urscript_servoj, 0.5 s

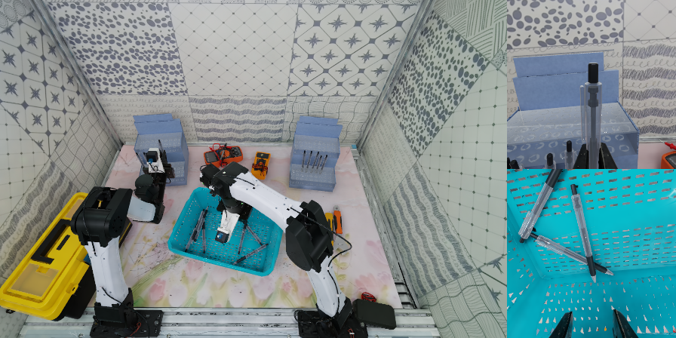R joints 49 120 111 -81 10 -110, 294 -23 131, 12 -11 -99, 39 92 -5, 32. L joints -5 121 51 80 -7 5, 535 278 173, 99 3 16, 4 -100 -6, 9. Camera -115 -67 888, 63 0 -78, 0 -100 1
servoj([0.8475, 2.0857, 1.9388, -1.4112, 0.1776, -1.9116]) # right
rq_move(166) # right
servoj([-0.0921, 2.1073, 0.8950, 1.4037, -0.1145, 0.0923]) # left
rq_move(230) # left

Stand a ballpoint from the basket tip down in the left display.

servoj([0.8467, 2.1241, 1.9633, -1.4923, 0.1749, -1.9221]) # right
rq_move(163) # right
rq_move(255) # left
